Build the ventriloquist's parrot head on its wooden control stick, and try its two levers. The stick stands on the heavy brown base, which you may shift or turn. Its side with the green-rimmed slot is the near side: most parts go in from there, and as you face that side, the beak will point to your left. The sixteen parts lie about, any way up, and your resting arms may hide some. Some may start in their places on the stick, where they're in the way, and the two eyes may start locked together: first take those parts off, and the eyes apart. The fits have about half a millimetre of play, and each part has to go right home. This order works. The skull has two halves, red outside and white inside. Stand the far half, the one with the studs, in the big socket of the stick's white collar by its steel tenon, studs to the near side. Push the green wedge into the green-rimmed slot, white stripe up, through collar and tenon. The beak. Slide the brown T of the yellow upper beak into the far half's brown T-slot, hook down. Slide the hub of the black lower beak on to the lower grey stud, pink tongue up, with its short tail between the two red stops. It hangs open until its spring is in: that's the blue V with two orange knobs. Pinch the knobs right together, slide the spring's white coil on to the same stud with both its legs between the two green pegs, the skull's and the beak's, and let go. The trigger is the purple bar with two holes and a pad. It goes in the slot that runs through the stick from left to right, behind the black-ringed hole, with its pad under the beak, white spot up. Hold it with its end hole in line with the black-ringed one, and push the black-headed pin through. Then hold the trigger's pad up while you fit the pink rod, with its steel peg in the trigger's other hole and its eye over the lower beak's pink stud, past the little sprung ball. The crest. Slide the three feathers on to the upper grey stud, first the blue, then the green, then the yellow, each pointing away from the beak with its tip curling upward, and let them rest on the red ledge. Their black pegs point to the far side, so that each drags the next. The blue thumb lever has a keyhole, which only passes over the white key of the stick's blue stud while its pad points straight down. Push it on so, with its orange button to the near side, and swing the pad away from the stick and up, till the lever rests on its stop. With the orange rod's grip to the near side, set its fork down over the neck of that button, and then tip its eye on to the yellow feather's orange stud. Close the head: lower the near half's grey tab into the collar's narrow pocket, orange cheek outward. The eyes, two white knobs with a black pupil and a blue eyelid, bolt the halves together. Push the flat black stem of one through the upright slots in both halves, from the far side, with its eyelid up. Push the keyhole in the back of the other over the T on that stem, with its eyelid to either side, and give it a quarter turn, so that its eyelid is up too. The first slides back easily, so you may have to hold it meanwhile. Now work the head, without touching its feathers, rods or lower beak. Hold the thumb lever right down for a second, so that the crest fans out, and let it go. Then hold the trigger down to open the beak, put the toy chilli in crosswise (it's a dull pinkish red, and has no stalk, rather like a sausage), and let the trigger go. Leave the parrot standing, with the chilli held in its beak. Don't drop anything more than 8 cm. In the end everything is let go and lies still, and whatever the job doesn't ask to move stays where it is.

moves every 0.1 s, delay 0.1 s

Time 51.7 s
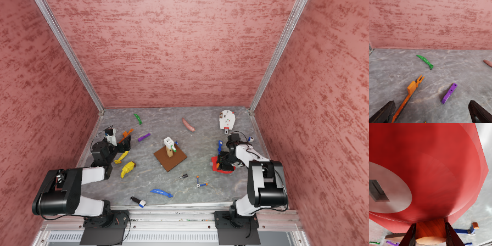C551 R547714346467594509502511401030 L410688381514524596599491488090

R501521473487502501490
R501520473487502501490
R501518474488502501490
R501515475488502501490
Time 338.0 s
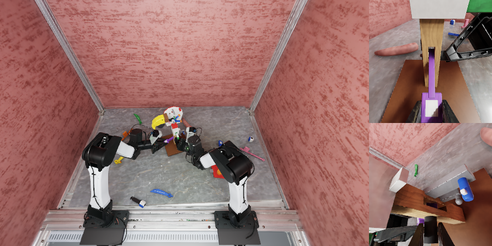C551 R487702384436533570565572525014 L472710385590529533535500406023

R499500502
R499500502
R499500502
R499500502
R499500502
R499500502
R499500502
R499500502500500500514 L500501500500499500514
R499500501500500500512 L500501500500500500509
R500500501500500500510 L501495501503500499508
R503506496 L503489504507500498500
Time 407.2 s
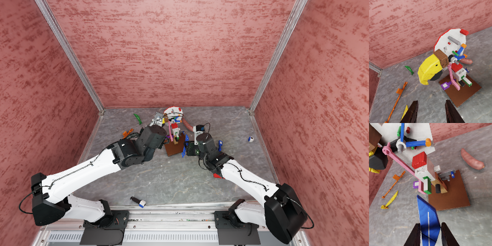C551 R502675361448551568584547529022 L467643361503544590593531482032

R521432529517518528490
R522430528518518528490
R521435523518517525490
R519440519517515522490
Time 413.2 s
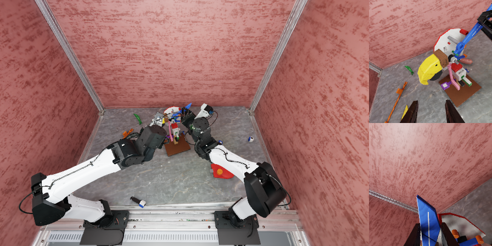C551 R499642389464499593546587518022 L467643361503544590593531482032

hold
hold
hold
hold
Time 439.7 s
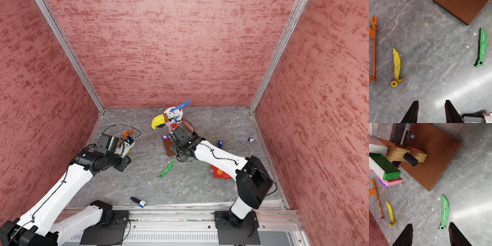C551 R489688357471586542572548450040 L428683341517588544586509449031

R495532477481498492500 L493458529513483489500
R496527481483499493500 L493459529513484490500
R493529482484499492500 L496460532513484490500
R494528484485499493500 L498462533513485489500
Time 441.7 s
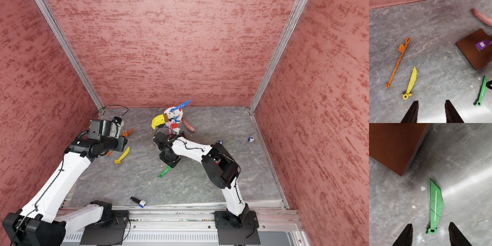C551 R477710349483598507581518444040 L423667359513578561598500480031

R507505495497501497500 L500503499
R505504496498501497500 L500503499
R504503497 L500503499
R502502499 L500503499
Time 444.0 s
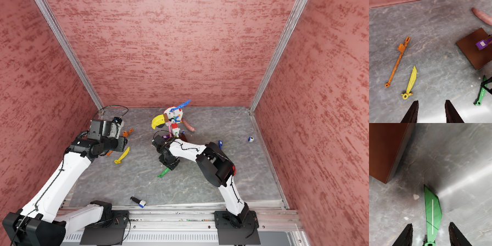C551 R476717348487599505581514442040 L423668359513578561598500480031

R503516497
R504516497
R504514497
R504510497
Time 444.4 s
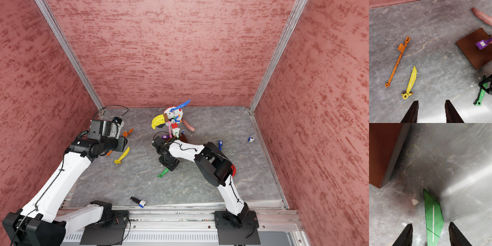C551 R476720348487599505581514442040 L423668359513578561598500480031

R504508497
R505507497
R505507497
R506507496
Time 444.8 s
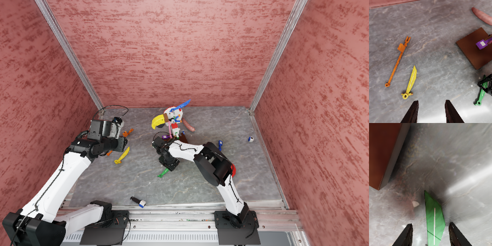C551 R475721348487599505581514442040 L423668358513578561598500480031

R505506497
R504504498
R503504498
R503504498499500498460
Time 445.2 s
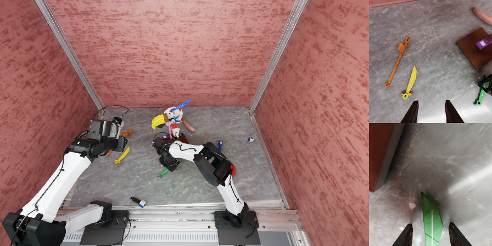C551 R476721348487599505580513442040 L423668358513578561598500480031

R503504498499500498460
R503503498499500498480
R502503499500500499480
R502502499500500499480
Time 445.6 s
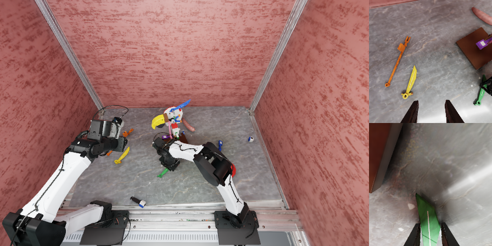C551 R476722348488599505580513442022 L423668358513578561598500480031

R502502499
R502502499
R502502499
R502502499
R502502499
R502502499
R502502499
R502502499
R507488500501501500490 L514488503506499504500
R512475501503502500490 L528476506513498508500
R519461506510503503490 L539464509520496511500
R524447512518503506490 L535453515525492511500
R519443517520503509490 L527447519527488509500
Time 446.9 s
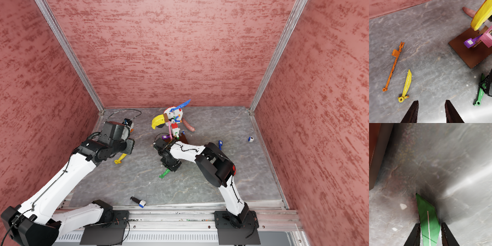C551 R480720346490599507580512442022 L435665357510575565596510474031

R508446522521503511490 L522447519527487506500
R502458523517502510490 L516453516524487504500
R504468520515502507490 L520459512520491502500
R506469518514502507490 L527463508517495500500
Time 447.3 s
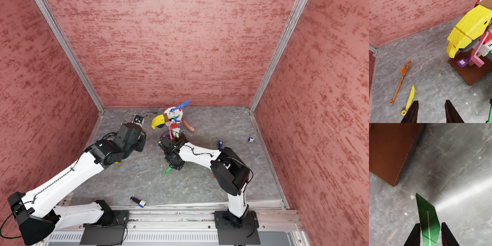C551 R485709348485596522578525443022 L446655360501561579595524480031

R506465518515502508490 L534466505514499499500
R503466517513501508490 L525472505511499498500
R505459519515501509490 L526473505511500498500
R509455519518501510490 L530473503511501499500
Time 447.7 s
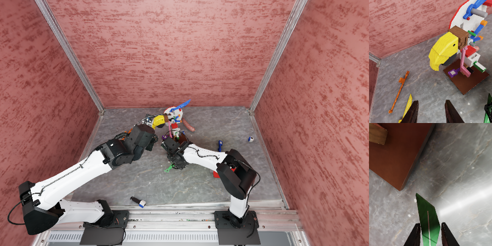C551 R487707350484594529577530444022 L456650360502554584594529479031

R514451518520502511490 L536471502511502499500
R515443521523502512490 L527475503509501499500
R514438525526502513490 L510479504508498498500
R510447523522502512490 L500483504506497498500
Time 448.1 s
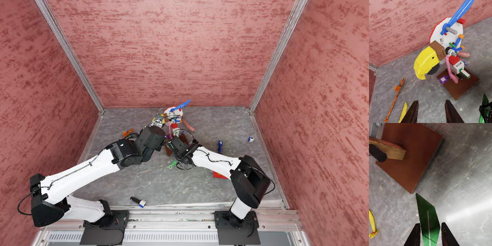C551 R492699352480589541574541447022 L466647359506549587592531477031

R510446523523502512490 L498484504505497498500
R510443524524501512490 L498485504505498498500
R509448521522501511490 L499485504505498497500
R509441523524501512490 L500487503504499498500
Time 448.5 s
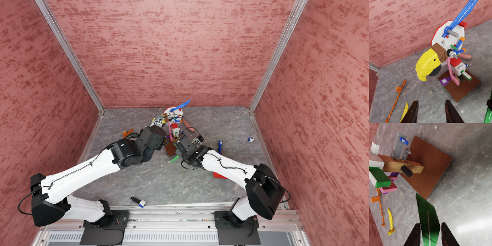C551 R497688356474578557569556455022 L466646360504547588592532479031

R509438523526501513490 L500490502503499498500
R508444521523501512490 L500493501
R507445519522501512490 L499498500
R504446518521501511490
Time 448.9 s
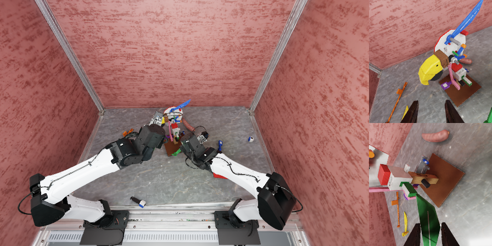C551 R500680360470567568565567463022 L466643361504544590593531481031

R505448517521500511490
R506446517522501511490
R507444517523501511490
R506442516523501511490
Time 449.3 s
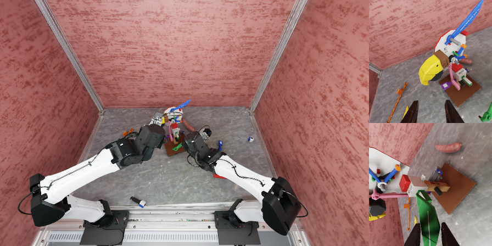C551 R501672364466555576560575472022 L466643361504544590593531481031

R507440516523501511490
R508440516523501511490
R508440515523501511490
R507440513523500511490
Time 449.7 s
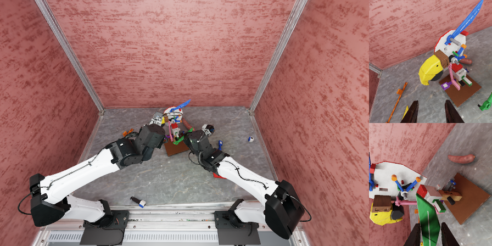C551 R503665368465543583555581482022 L466643361504544590593531481031

R507439512524500511490
R508438511524500511490
R508432515528500512490 L501502500
R508428516530501512490 L501502500
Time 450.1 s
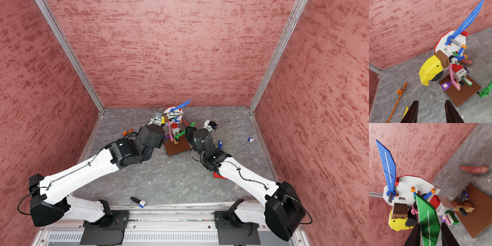C551 R504658372464529589550586492022 L466642361504544590593531481031

R506434513527500511490 L501502500
R501447516522499508490 L501502500
R499459519517500505490 L500502500
R498465518515499503490 L500502500
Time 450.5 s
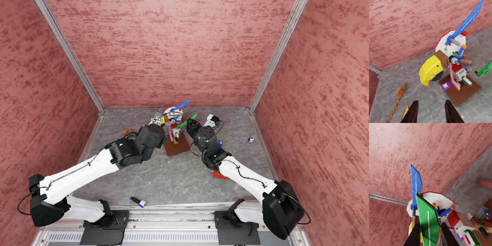C551 R506649377466513593545589504022 L466642361504544590593531481031

R497461515514499504490
R497454512515498505490 L501502500
R496452511515498506490
R497456510513498505490
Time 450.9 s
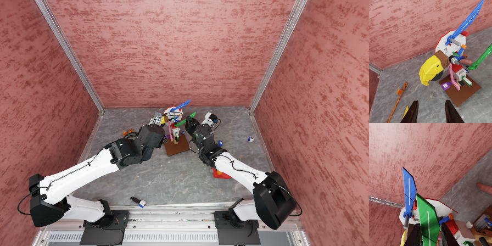C551 R505651382467512594547588505022 L466642361504544590593531481031

R497459509512498504490
R498460509512498504490
R498460509512498504490
R498461508512498505490
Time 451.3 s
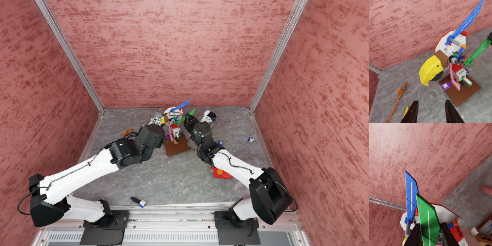C551 R504650385468510594547588506022 L466642361504544590593531481031

R499460505512498505490
R500459502512498505490
R501459501511498505490
R501459501511497505490
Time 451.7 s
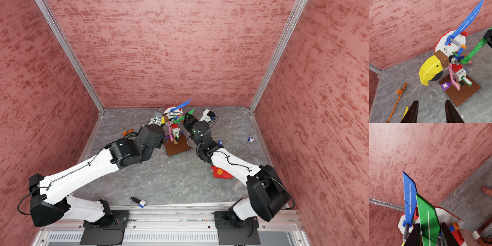C551 R503650387468510594547588507022 L466642361504544590593530481031

R500459500511497505490
R501464499510498504490
R500475497507498503490
R501484497504499502490
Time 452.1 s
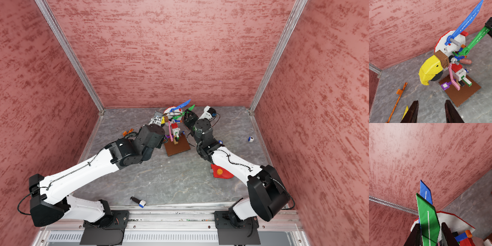C551 R503644388467503594545589513022 L466642361504544590593530481031

R502490497
R501495499
hold
hold
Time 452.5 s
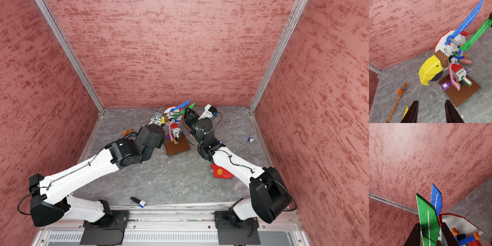C551 R503640387466499594543589517022 L466642361504544590593530481031

R500502500
R500502500
R500502500
R500503500
R500503500
R500503500
R500502500
R500503500
R500502500
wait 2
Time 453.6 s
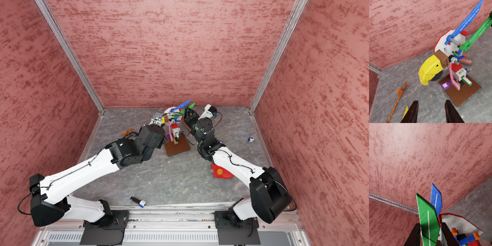C551 R503640387466499594543589516022 L466643361504544590593531481031

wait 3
R497500500500501499490
R494500501499502497490
R493500501499501497490
R496501504499502497490
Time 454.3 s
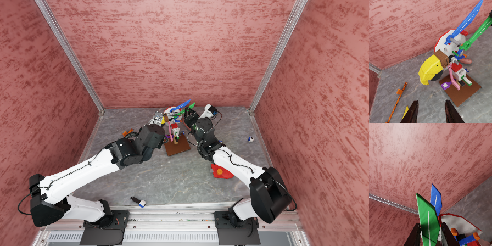C551 R503640387466500594544589516022 L466643361504544590593531481031

R497506507499501497490
R497509508498501497490
R496510509498501497490
R496510507498501497490
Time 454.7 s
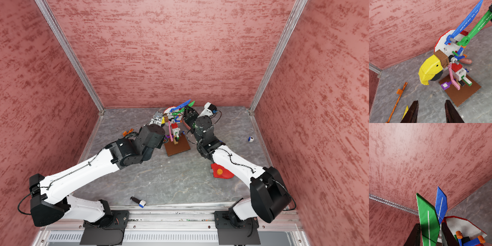C551 R502637388467499594544589516022 L466643361504544590593531481031

R496510505499501497490
R497510504
R497510504
R498509505
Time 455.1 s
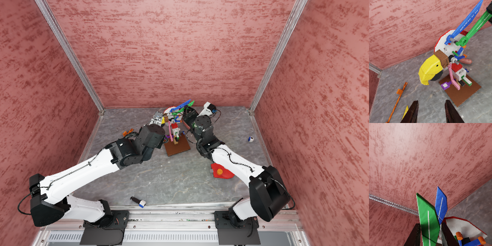C551 R502638389467500594544588516022 L466643361504544590593531481031

R499507504
R500503502
hold
R500498500
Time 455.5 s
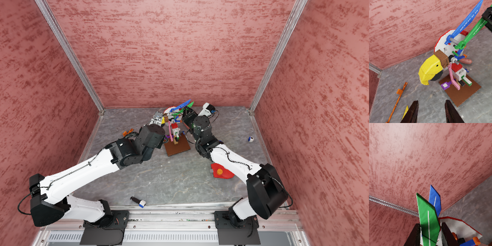C551 R502641390468502595547587514022 L466643361504544590593531481031

hold
hold
hold
hold
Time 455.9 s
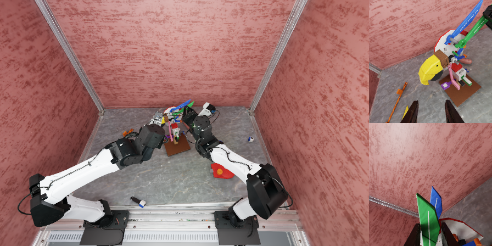C551 R502640390468501595547587514022 L466643361504544590593531481031

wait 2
R496501498499498500490
R493502497498497500490
R493502497498497500490
R493502497498497500490
R494502498498497500490
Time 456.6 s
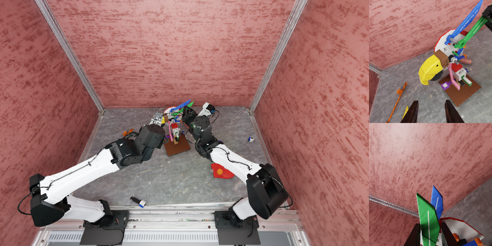C551 R501640390468501595546587515022 L466643361504544590593531481031

R497502500
R499501502499499500490
R500501502
R501500502
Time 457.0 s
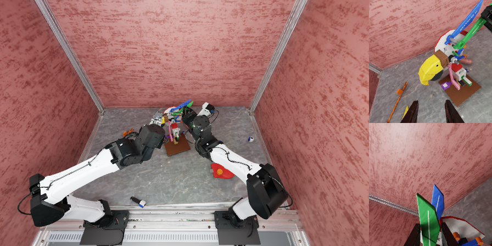C551 R501640390467501594546587515022 L466643361504544590593531481031

R502501502
R503500502
R502501502
R501502501
R500501500
R500501501
hold
R502501502
R502500502
R501500502
R500499502
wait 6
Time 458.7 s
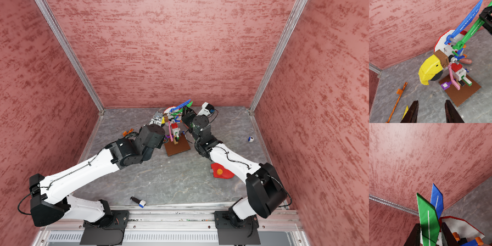C551 R500640390467502594547587514022 L466643361504544590593531481031

hold
hold
R498500497
R497500494500501500490
R497500494
R501500497
R501500498
R501500499
R501500500
hold
R502500500
R502499500
R502499500
R502499500
R502500500
R502499500
R502499500
hold
hold
hold
R501500500
R501500501
R501500502
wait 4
R499500497
R498500494501501500490
R500500496
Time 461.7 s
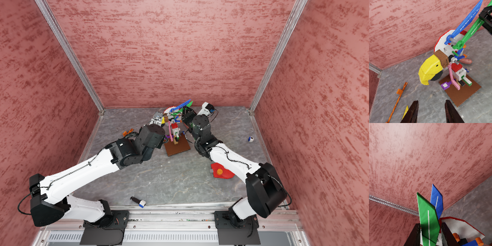C551 R501640391467502594546587514022 L466643361504544590593531481031

R501500498
R501500499
R500500499
hold
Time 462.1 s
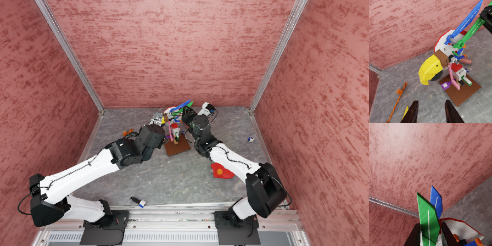C551 R501640391468502595547587513022 L466643361504544590593531481031

R500499499
R501499500
R501500500
R501501500
R500502499
R499501499
R498501498
R498501499
R499500499
R500500499
R500500500
hold
R500500501
R500500501
R501500502
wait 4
R498500503501500500490
R497499505500501499490
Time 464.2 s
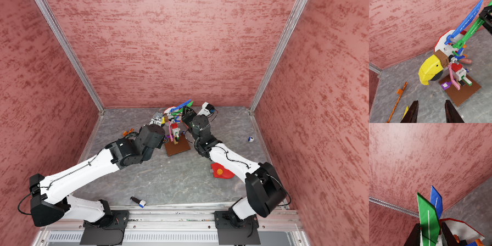C551 R501641391468502595547587514022 L466643361504544590593531481031

R497499508
R497499509
R498499507
R498499506
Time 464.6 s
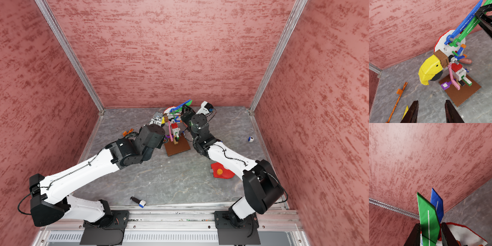C551 R500641393469502595547587514022 L466643361504544590593531481031

R497500507
R498500506
R498500507
R498499508
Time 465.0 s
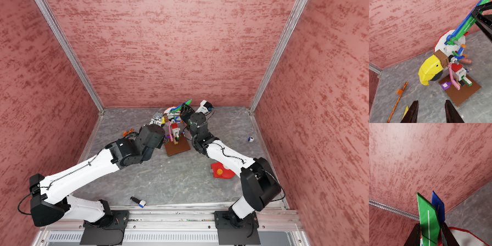C551 R499641395470502595547587513022 L466643361504544590593531481031

R498499507
R498500506
R499500504
R499500503
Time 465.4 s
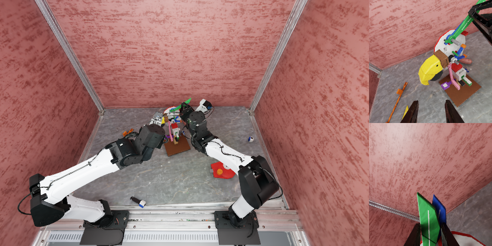C551 R499640397470501596547587513022 L466643361504544590593531481031

R499500503
R499500502
R499500502
R499500502
R499500502
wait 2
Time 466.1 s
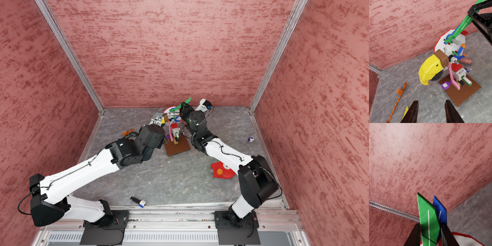C551 R499640397470502595548587513022 L466643361504544590593531481031

hold
hold
hold
R501503500499500505514
R502505500497500510514
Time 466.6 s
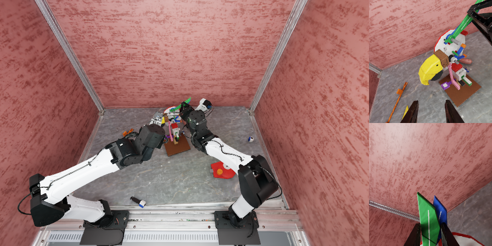C551 R499641397470502595548587513022 L466643361504544590593531481031

R502507500497500512512
R504509500496500513500
R505511499495500513500
R505513499496500509500
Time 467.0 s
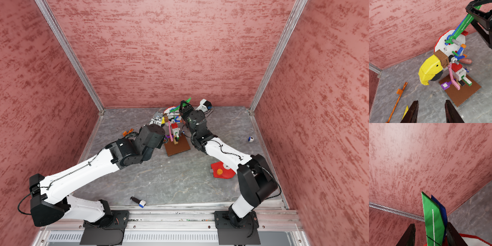C551 R498640398469501595539591512034 L466643361504544590593531481031

R505514498496501505500
R504514498497501502500
R504515498497501501500
R504515498497501500500
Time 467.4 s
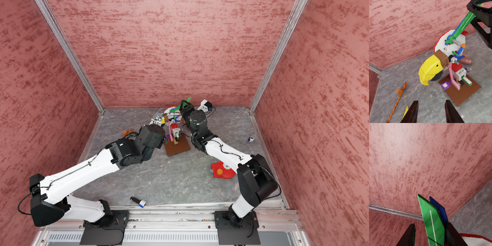C551 R498640398469500595532594511034 L466643361504544590593531481031

R504515498497501499500
R504512498497501499500
R503506499
R503502499
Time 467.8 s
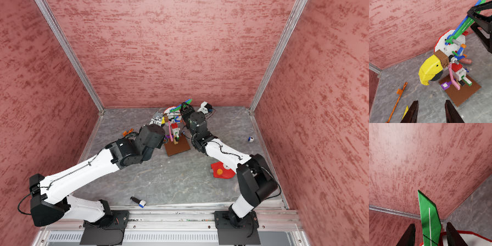C551 R499643398469502595532594509034 L466643361504544590593531481031

R502500499
hold
R501498499
hold
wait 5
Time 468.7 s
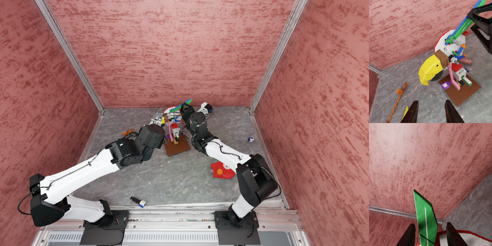C551 R499644398469503595532594508034 L466643361504544590593531481031

R501498499
R501497499
R500498499
R500499500
